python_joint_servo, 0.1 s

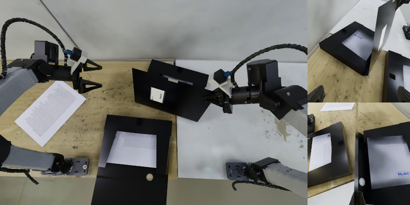R joints 21 77 58 -36 -46 -29, 258 -173 209, 11 82 -57, 93 -29 -24, 2. L joints -2 97 70 -42 68 54, 346 236 205, 12 -93 -36, -95 -20 22, 93. Camera 57 3 737, 33 2 -95, 2 -100 -2
right.servo_j([0.359, 1.349, 1.016, -0.636, -0.811, -0.515])
right.gripper.move(0.002)
left.servo_j([-0.026, 1.701, 1.230, -0.731, 1.179, 0.938])
left.gripper.move(0.093)

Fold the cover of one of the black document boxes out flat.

right.servo_j([0.231, 1.225, 0.942, -0.771, -0.866, -0.663])
right.gripper.move(0.000)
left.servo_j([-0.027, 1.712, 1.220, -0.747, 1.192, 0.960])
